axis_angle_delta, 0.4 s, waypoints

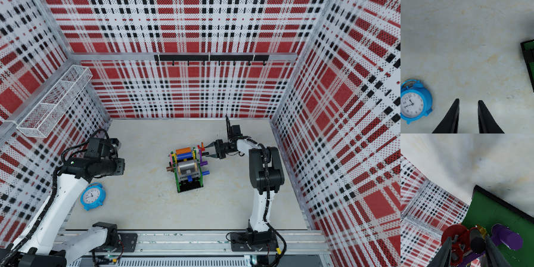R 408 -112 94, 12 87 -49, -82 -19 -54, 40. L 257 280 204, 50 -1 -86, -1 -100 1, 22. Camera -124 -71 879, 65 0 -76, 0 -100 0

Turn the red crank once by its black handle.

right position: -0.4 0.2 -1.0; rotation: -0.55 0.80 0.26 1.3; gripper: 4.1
left position: 0.0 0.0 0.0; rotation: 0.22 -0.36 -0.91 0.1; gripper: 2.2
